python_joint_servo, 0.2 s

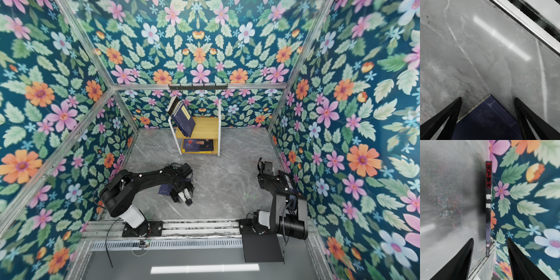R joints -14 74 27 -20 48 -27, 197 -481 72, 8 -78 -61, 3 -61 79, 56. L joints -43 94 51 -45 16 102, 160 96 20, -19 -20 -96, -57 82 -6, 88. Camera -120 -48 891, 64 -1 -77, -2 -100 0
right.servo_j([-0.236, 1.295, 0.480, -0.344, 0.833, -0.476])
right.gripper.move(0.056)
left.servo_j([-0.752, 1.633, 0.886, -0.782, 0.287, 1.783])
left.gripper.move(0.088)

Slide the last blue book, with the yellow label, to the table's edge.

left.servo_j([-0.751, 1.687, 0.911, -0.830, 0.286, 1.793])
